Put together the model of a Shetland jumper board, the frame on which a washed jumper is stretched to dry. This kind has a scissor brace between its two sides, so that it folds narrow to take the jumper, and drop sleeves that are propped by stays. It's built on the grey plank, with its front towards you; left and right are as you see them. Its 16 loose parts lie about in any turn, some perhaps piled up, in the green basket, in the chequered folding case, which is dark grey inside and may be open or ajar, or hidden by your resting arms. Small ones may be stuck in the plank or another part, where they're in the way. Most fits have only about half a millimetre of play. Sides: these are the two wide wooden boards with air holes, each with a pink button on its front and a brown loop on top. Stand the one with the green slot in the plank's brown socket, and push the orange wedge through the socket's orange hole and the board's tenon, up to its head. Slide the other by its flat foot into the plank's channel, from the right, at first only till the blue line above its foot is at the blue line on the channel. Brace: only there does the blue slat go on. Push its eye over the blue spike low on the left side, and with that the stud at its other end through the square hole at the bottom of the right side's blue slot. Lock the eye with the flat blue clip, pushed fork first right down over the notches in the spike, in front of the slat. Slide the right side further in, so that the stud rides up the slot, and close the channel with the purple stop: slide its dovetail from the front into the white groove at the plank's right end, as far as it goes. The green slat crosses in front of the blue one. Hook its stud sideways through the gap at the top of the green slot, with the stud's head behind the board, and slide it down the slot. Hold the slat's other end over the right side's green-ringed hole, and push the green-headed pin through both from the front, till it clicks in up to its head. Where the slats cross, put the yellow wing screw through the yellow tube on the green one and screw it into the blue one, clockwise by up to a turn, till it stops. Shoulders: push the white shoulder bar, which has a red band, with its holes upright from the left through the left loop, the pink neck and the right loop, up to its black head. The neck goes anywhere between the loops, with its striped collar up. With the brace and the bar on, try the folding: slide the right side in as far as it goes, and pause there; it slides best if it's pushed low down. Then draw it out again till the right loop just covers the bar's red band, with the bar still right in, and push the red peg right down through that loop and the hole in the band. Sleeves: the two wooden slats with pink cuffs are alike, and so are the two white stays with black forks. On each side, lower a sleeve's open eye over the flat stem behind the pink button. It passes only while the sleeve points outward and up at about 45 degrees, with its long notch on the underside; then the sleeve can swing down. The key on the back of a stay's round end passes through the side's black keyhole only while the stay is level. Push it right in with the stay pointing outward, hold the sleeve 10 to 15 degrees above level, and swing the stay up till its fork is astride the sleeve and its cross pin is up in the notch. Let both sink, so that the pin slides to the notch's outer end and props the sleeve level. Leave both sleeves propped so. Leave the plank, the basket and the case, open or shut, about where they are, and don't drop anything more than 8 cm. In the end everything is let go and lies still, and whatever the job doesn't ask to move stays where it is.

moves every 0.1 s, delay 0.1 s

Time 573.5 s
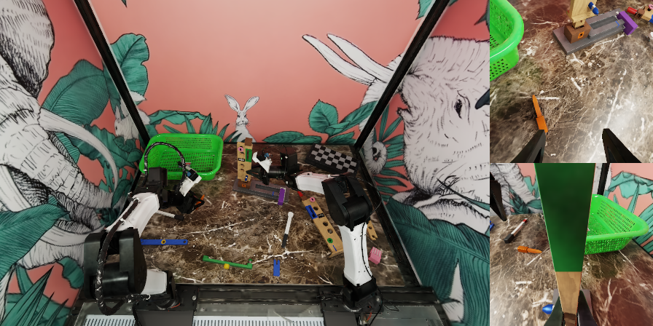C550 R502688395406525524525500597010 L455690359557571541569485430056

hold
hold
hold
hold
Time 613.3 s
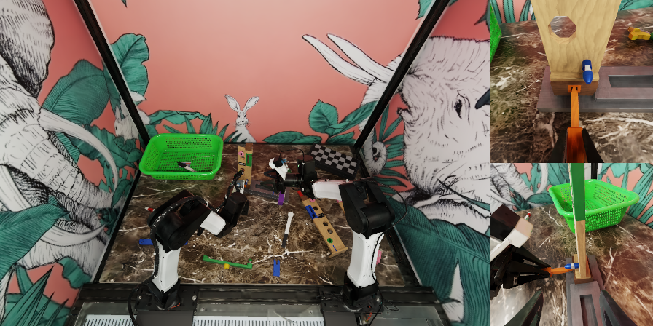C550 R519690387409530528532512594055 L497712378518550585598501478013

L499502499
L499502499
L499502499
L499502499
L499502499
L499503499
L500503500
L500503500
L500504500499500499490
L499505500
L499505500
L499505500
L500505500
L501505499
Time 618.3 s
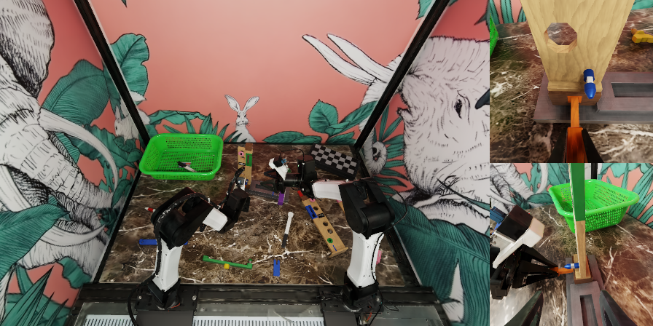C550 R519690387409530528532512594056 L498713382518550585598501478013

hold
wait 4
L500499503
L501499506
L502499509
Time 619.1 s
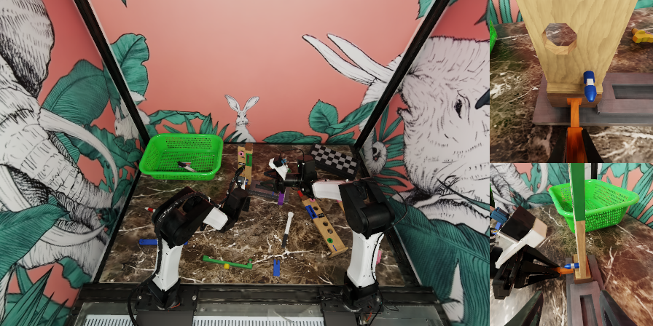C550 R519690387409530528532512594056 L498713383518550584598501478013

L502500510
L502499510
L502499509
L501499506
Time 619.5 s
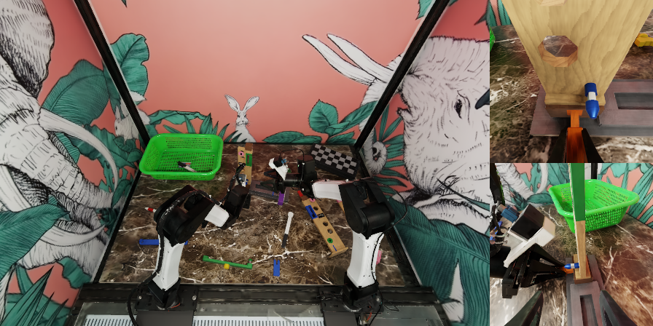C550 R519690387409530528532512594056 L499713386518550584598501478013

L501499506
L501499507
L501499506
L501499505
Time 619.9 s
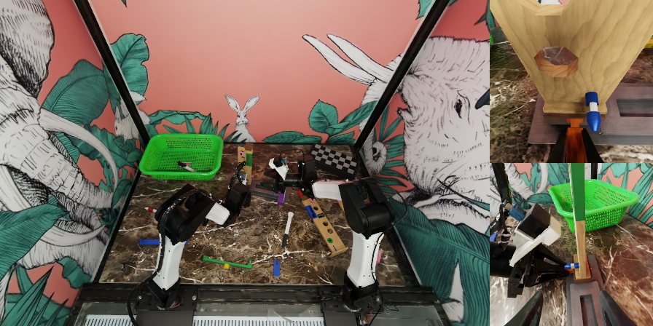C550 R519690387409530528532512594056 L499713388518550584598501478013

L501499503
L501499504
L501499504
L501499503
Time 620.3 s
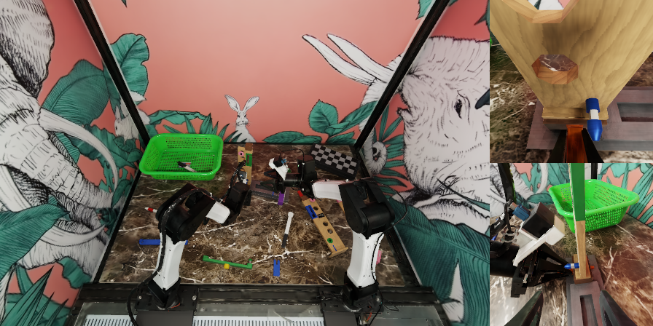C550 R519690387409530528532512594056 L500713389518550584598501478013

hold
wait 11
L500499501500500500514
L500499501500500500513
L500499501500500500512
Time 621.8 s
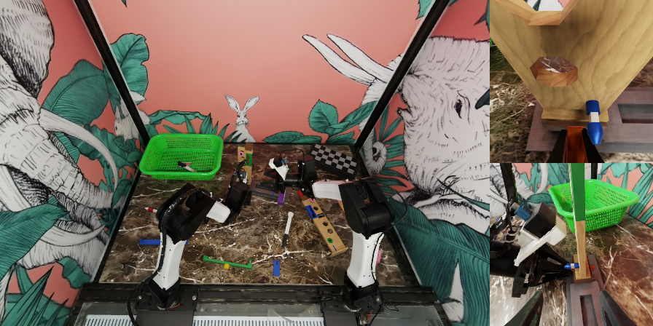C550 R519690387409530528532512594056 L500713389518551584598502479019

hold
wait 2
R500502501497502499494 L500495490
R499505502494504498494 L500490480
R498508503489507496500 L497485469
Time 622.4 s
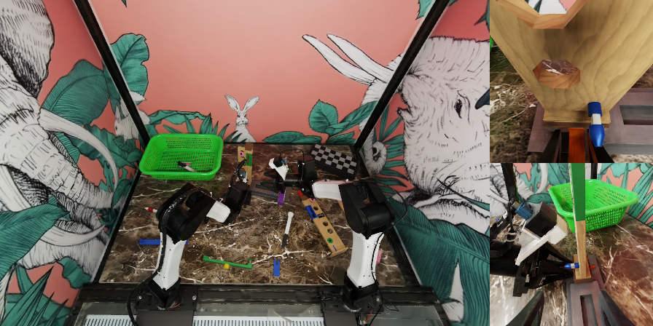C550 R519690387409530528533513594052 L499713389517551584598502479025

R497509504485510495500 L493478462
R498511504482512494500 L486472463499502499500
R500512504479515493500 L478471467496502500500
R502512503478516492500 L468476472492507502530
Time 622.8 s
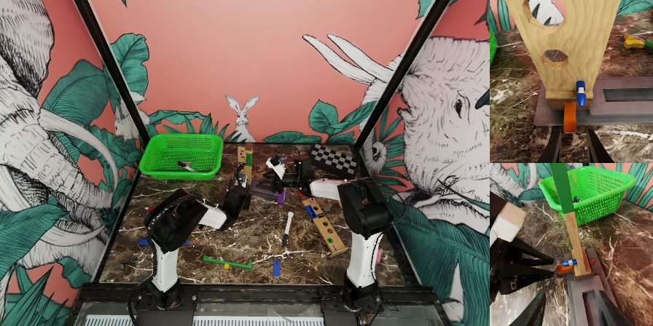C550 R517693387413538531541523588050 L499706380521551584597501475025

R502511502478517491500 L461481475487511504530
R503506501484513493500 L469494479488511504516
R504504499486514493500 L471500477487515506500
R506502498486514492500 L472504474485520507500
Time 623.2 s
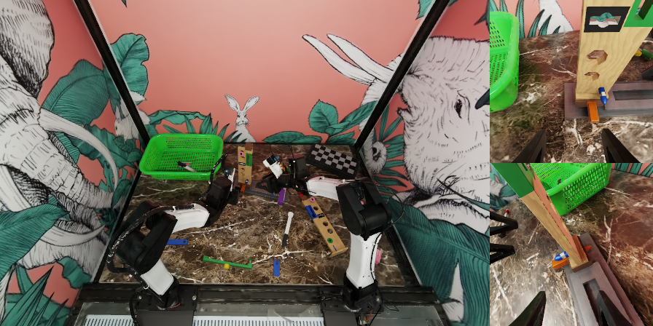C550 R517699388421552533555536575050 L486695379525554580595500470055

R505498499489513493500 L476504474486519506500
R505493499490513494500 L471495477490520505500
R506491499490514493500 L475489478492523505500
R505489499491514494500 L478486480494523504500
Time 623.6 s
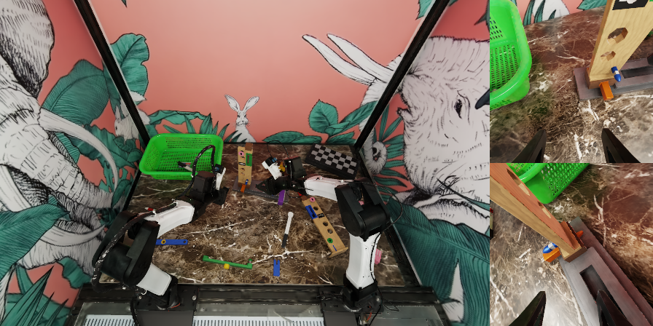C550 R518703386429561534565540565050 L476694376532563570591501458055

R505488499492515493500 L476481479498523502500
R506488497492515493500 L477482474500524501500
R507488497493515493500 L480486471500523500500
R509487497492517493500 L482483468502523497500
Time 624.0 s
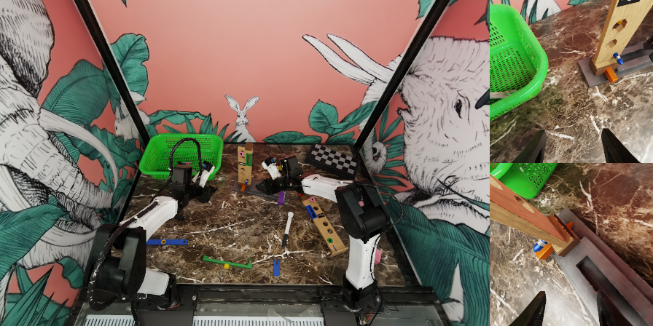C550 R519704385438570535575541552050 L464689374541565564583502444055

R510487496491520492500 L485480464505523494500
R508486498494516493500 L493483469504519494500
R510486496494517492500 L499482468505517494500
R513487494493519491500 L503483467505516493500
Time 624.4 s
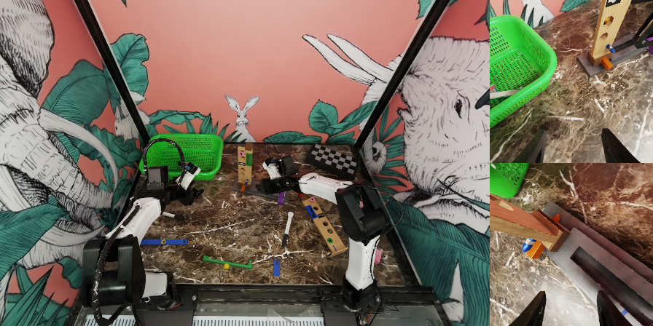C550 R520705384449578536585538536050 L454684368551561560575503434055

R517488491492522490500 L502481468505514492500
R519488489492523489500 L501481470505511492500
R524490487491524487500 L507489475502510494500
R527491485491524486500 L511494480500508495500
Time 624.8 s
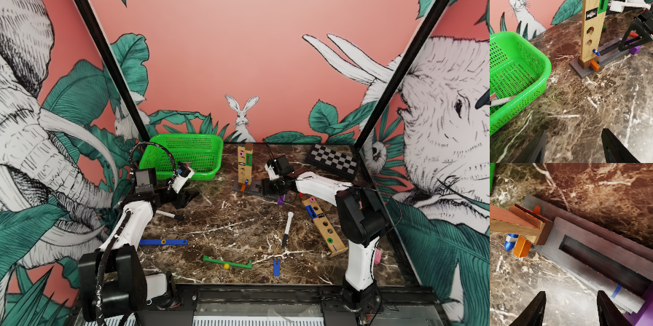C550 R523705381464586536593532517050 L451678363559555559569505427055

R531492483491523485500 L511498485499506496500
R533493480491523484500 L509498488499504497500
R533494480492521484500 L508498489499503497500
R532493482494519485500 L507498489499503497500
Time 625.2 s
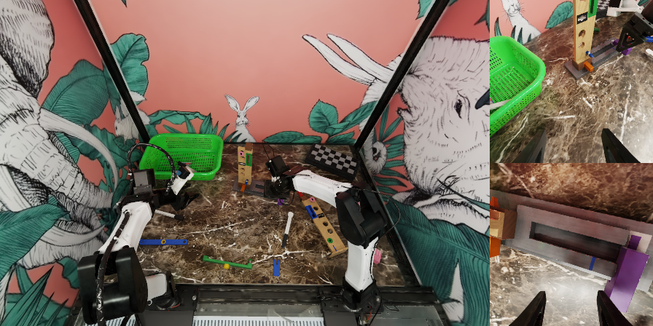C550 R529706376483594531598519495050 L452678361562554557566504425055

R525493486496514488500 L506499490499503497500
R523495489497512489500 L505502492499502498500
R520495491498510490500 L503504495
R518496492499508491500 L501505497
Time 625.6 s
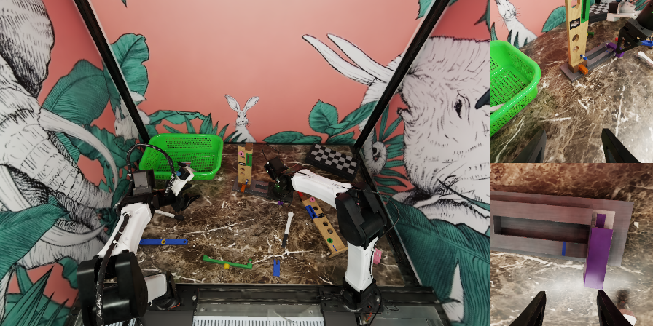C550 R535707372497596527598508482050 L453676359565552556564503423055

R515497494499506493500 L500503499
R513499496499505494500
R512501498500504495500
R512504498500504495500
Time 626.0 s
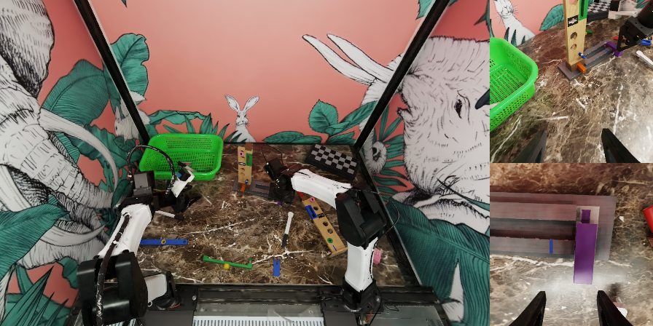C550 R537707371502597526597504477050 L454677359565553555564502423055

R513506499499504494500
R513507498499504494500
R512507498499503495500
R511505498499503495500
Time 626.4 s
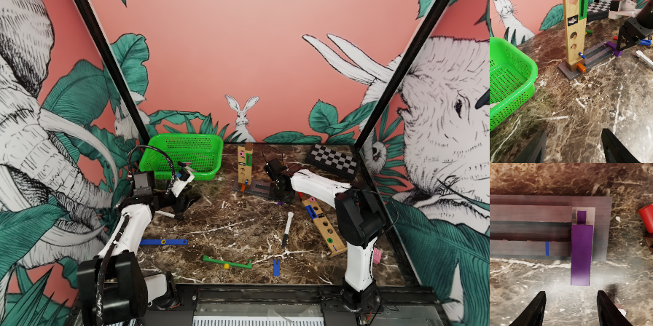C550 R538708371504596526597502475050 L454677359565553555564502423055

R511504498499502496500
R511504498499502496500
R510504498499502496500
R509504497499502496500
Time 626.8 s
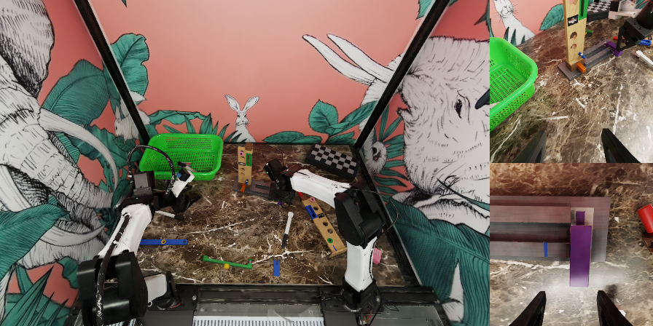C550 R538708371505596526597502475050 L454677359565553555564502423055

R507504496499501497500
R506504496
R504503497
hold
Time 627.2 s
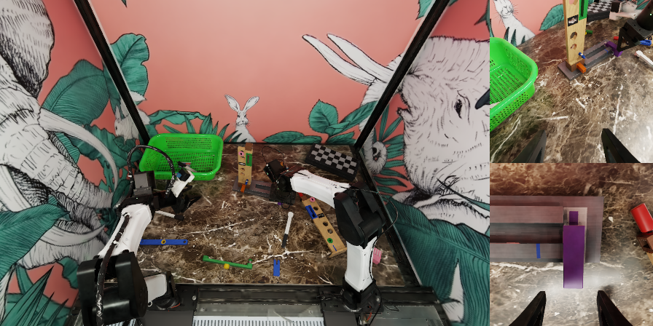C550 R540709371508596526597499474050 L454677359565553555564502423055

hold
hold
R501507502
R501514504
R502518505
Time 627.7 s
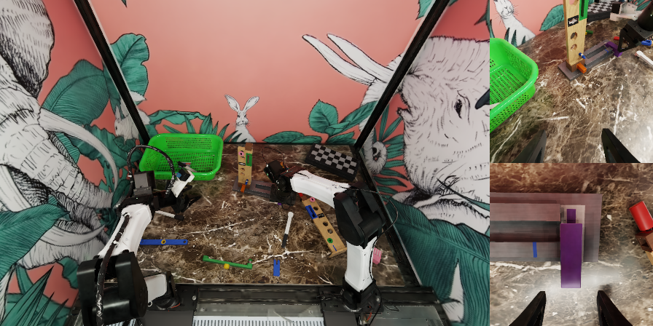C550 R540709370508596525597499474050 L454677359565552555564502423055

R500514507
R499511507
R497508508
R498508507
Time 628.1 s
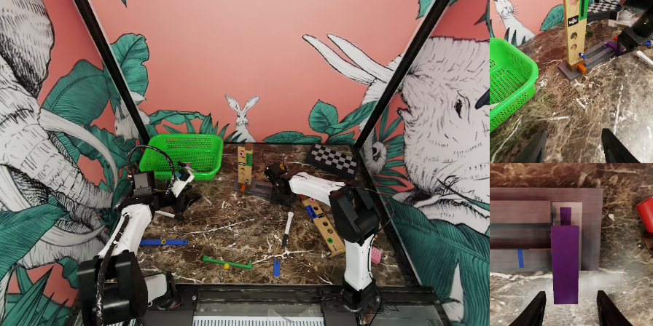C550 R541714371509596525596498473050 L454677359565552555564502423055

R498510506
R499508505
R499508505
R499508506
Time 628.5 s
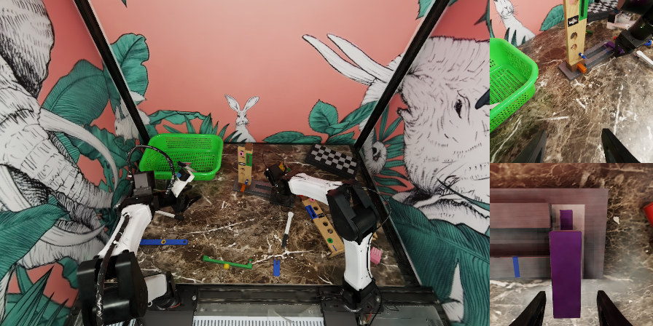C550 R541717372509596525596498473050 L454677359565552555564502423055

R498507505
R498505504
R498502503
R498501503
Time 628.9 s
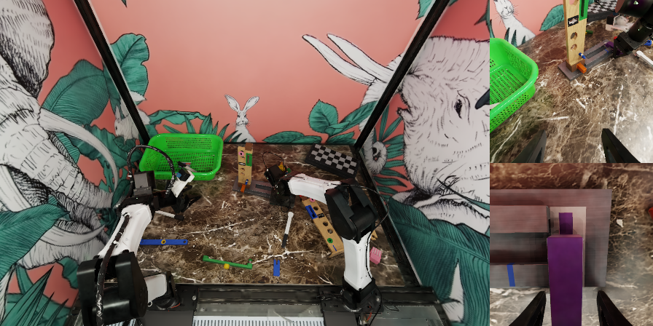C550 R541718372509596525596498473050 L454677359565552555564502423055

R498501502
R499501502
hold
hold
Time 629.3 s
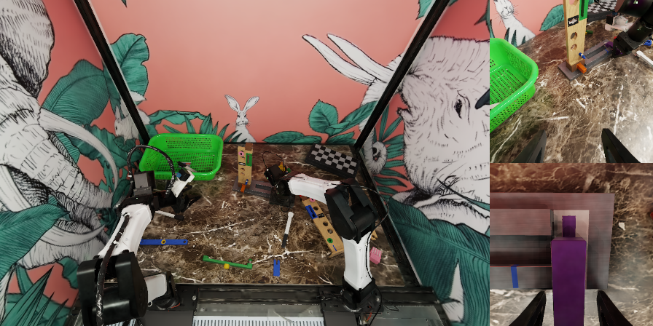C550 R541718373508596526596499474050 L454677359565552555564502423055

hold
R498501499
R498500499
hold
hold
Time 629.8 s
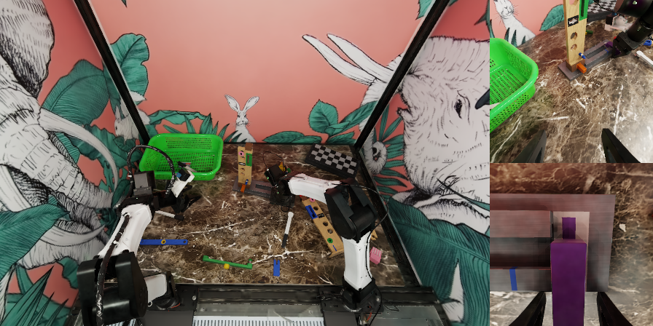C550 R541719373508596526597499474050 L454677359565552555564502423055

hold
R499499499499500500460
R499499499499500500460
R500499500499500500469
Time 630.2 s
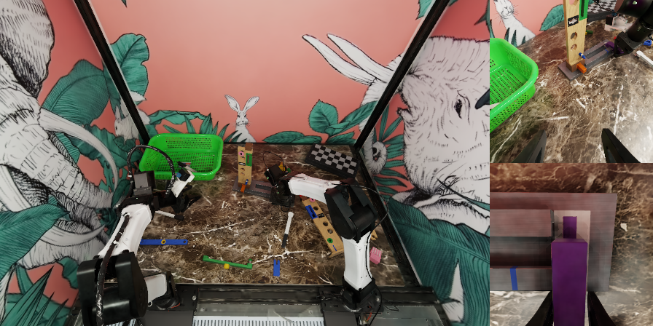C550 R541719373508596526597499474027 L454677359565552555564502423055

R499499501500500500479
R499499501500500500479
R499499501500500500479
hold
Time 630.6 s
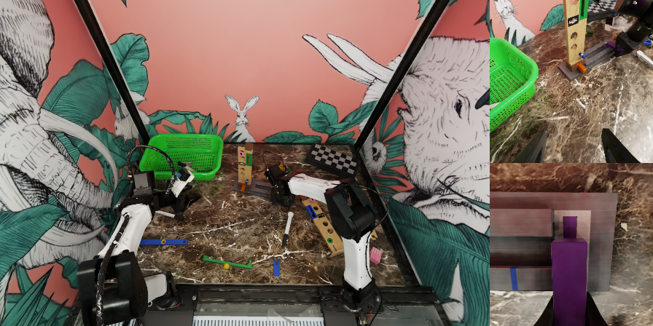C550 R541719373508596525597499474022 L454677359565552555564502423055

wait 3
R498499500
R497499498502500501490
R497499498
R499499498503501501490
R499499496
R499499495
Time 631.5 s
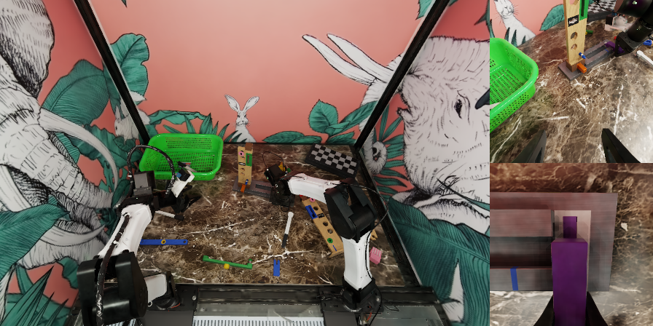C550 R541719373508596525596499474022 L454677359565552555564502423055

R499499491
R498500488
R497500484
R497500481
